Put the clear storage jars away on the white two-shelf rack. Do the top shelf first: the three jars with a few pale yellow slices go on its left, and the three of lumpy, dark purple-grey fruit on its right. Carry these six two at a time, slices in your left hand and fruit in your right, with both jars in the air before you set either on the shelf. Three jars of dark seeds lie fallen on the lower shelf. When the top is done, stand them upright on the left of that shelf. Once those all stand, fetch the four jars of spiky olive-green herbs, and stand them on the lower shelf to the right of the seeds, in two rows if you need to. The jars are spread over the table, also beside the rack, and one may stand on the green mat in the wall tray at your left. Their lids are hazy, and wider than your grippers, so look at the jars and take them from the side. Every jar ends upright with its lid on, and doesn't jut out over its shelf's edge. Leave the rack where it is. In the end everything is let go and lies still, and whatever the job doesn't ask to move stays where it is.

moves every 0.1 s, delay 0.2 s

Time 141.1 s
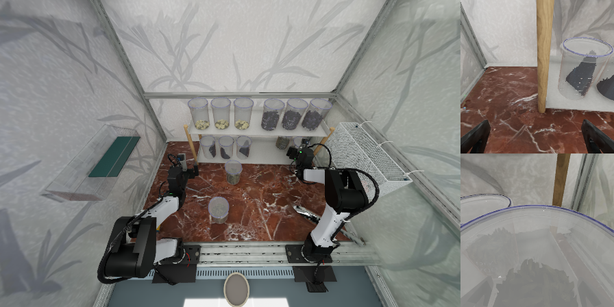C550 R609670397530523593595498470087 L439661363494527596600502506093

R502499509503501501490
R501502504501500502490
R501494503503500501490
R501491502503500501490
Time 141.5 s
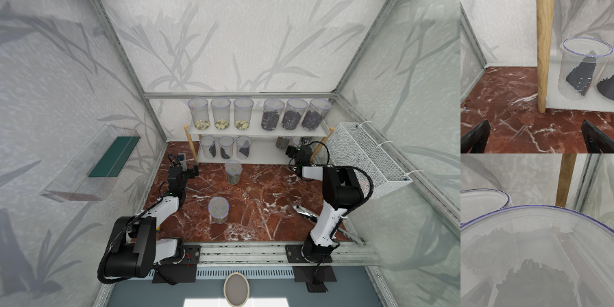C550 R609672400530525592595497470087 L439661363494527596600502506093

R500494502
R500496502502500502490
R500499501501500502490
R499500501500500502490
R500499501
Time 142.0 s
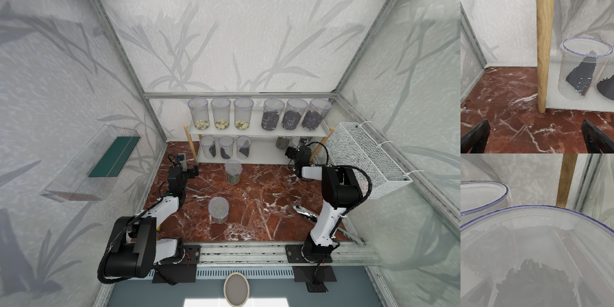C550 R609674400529526592595497470087 L439661363494527596600502506093

hold
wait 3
R500499501500500501514
R500499501500500501507
R500499500500500500506
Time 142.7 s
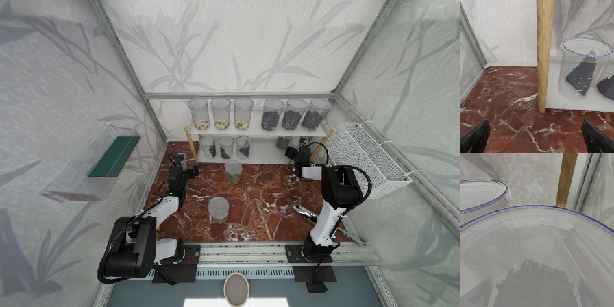C550 R609674400529527592595498470087 L439661363494527596600502506093

hold
R500502499
R500502499
R497498487501501500500
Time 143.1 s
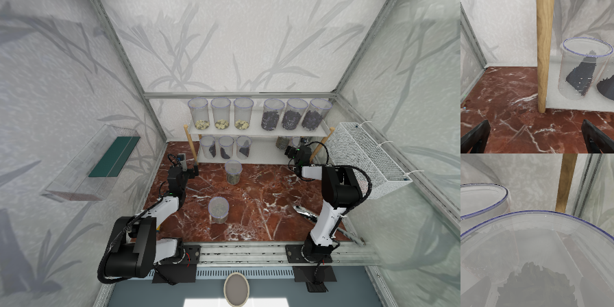C550 R609674400529526592595498470092 L439661363494527596600502506093

R494495476
R490494463
R487485457503500500500
R484478460505499499500
R479481462504495499500
R476487463502492498500
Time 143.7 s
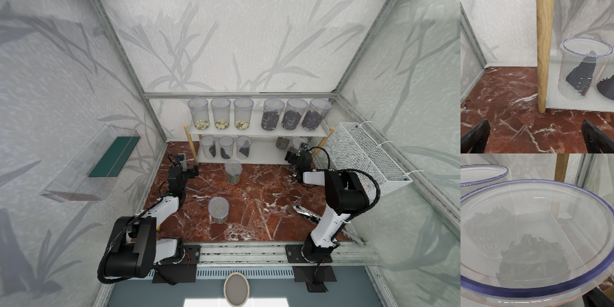C550 R606676390529530591596498471092 L439661363494527596600502506093

R473493461501489498500
R477494471501490498500
R474497473500489498500
R470499473500488497500
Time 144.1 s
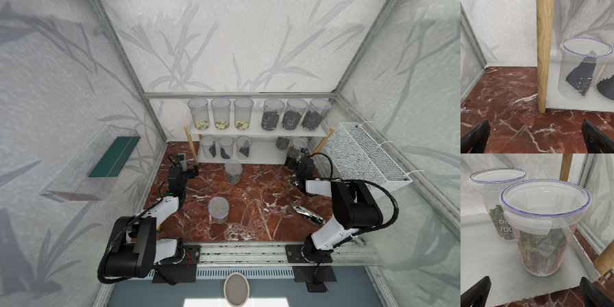C550 R600673378523530593597498477092 L439661363494527596600502506093

R465503466498486497500
R472502473499489497500
R471502474499489497500
R469506472498488497500
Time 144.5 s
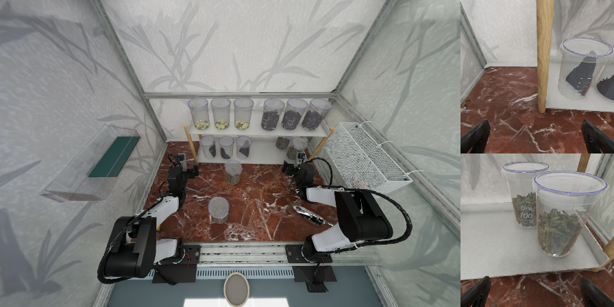C550 R592673369513531594599497487092 L439661363494527596600502506093

R463509466497486497500
R473506474498489498500
R473507474498490497500
R471509472497490497500
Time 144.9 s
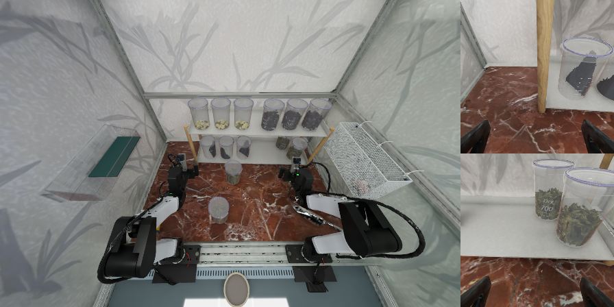C550 R582674361501531595600497501092 L439661363494527596600502506093

R466512466496488497500
R466512465496488497500
R467512465496488497500
R467514465496488496500
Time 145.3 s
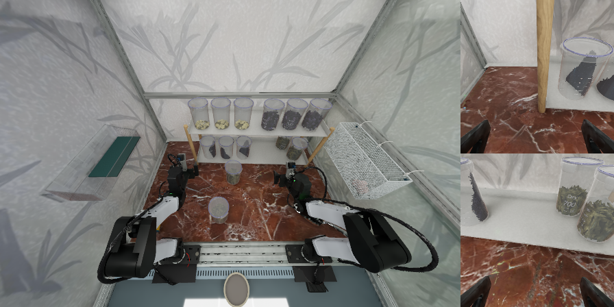C550 R573674354491532594599496511092 L439661363494527596600502506093

R468514465496488496500
R469515466496489496500
R470515466496489496500
R482513475496493497500
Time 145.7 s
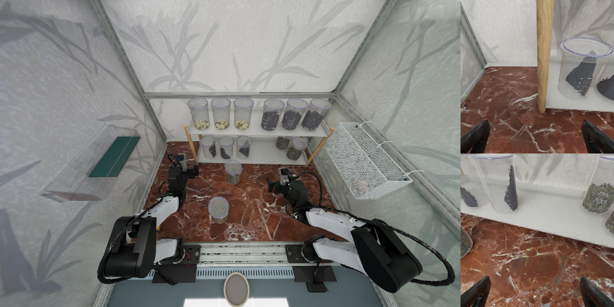C550 R561675345477534591596496526092 L439661363494527596600502506093

R483512475496493497500
R480512473496491497500
R471513466496488497500
R481513474496492497500
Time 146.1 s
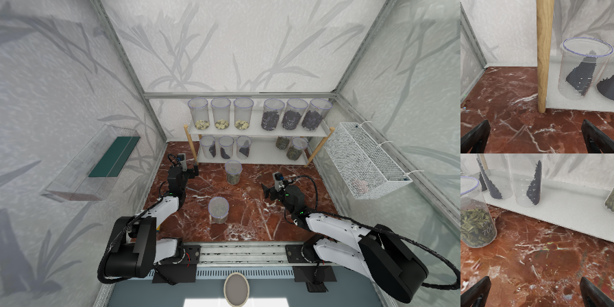C550 R552676338467535588593495537092 L439661363494527596600502506093

R481511475497492497500
R480509475497492498500
R472506470498488499500
R481506477498492499500
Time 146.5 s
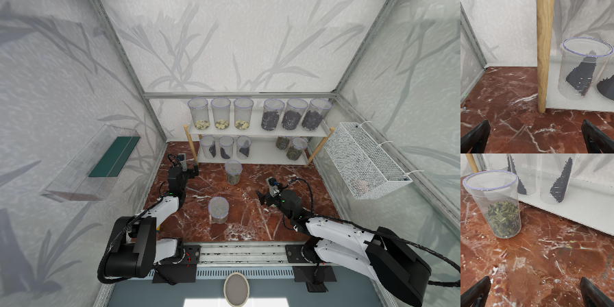C550 R543677330456537582587495549092 L439661363494527596600502506093

R481506477498491499500
R477506475499490500500
R470504470499487500500
R476504475499489500500
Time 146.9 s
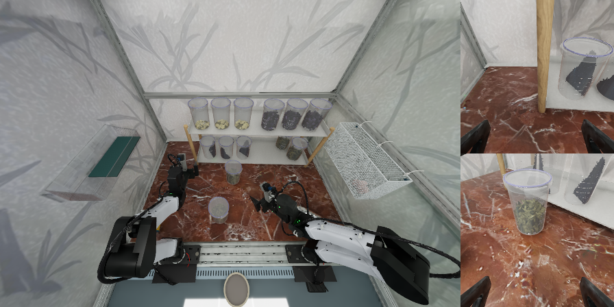C550 R534677323446538575580496560092 L439661363494527596600502506093

R478503475500489501500
R476503472500488501500
R471503465500485502500
R478503472501488502500
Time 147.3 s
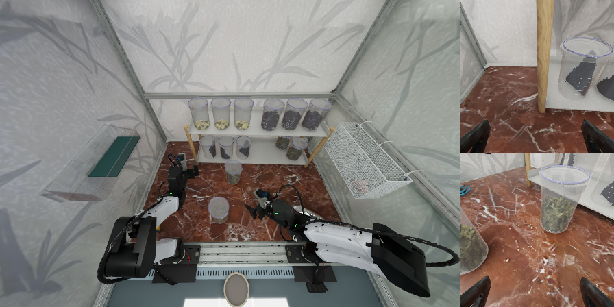C550 R525678313435539565570497571092 L439661363494527596600502506093

R479502472502487503500
R478502469502485504500
R480503470502485504500
R482502469504485506500
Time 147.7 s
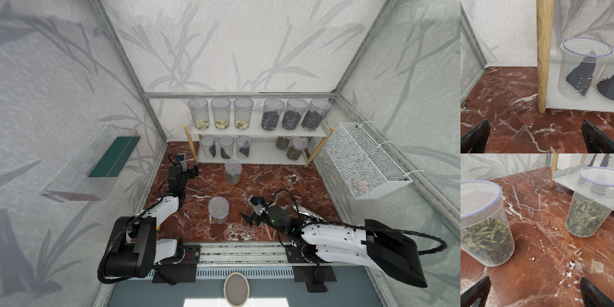C550 R517679306427538557561498579092 L439661363494527596600502506093

R485499472505485508500
R486497473506486509500
R485496481506488509500
R485496487505490508500
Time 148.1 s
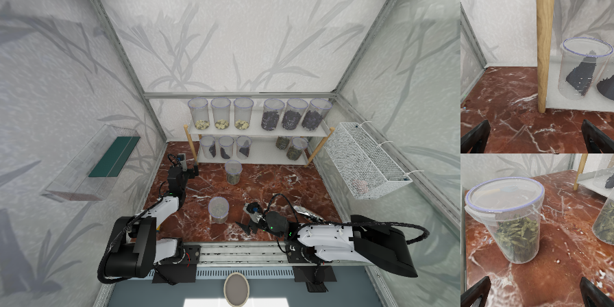C550 R512681298418535546549499587092 L439661363494527596600502506093

R487496492505492507500
R489493495504494506500
R490491498504496505500
R490490501503498504500
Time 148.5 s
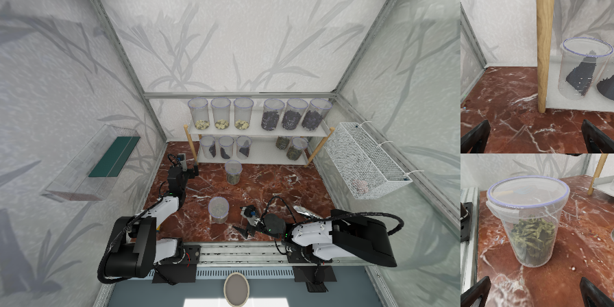C550 R508683295413531539541500591092 L439661363494527596600502506093

R489491503503499503500
R490493503503499502500
R493496502
R496497501
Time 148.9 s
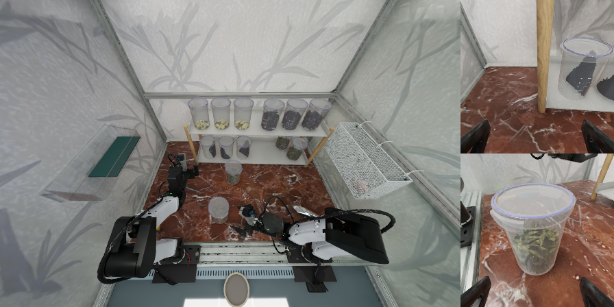C550 R505682295412528538540500592092 L439661363494527596600502506093

R498497500
R498496499
R498496499
R498495499
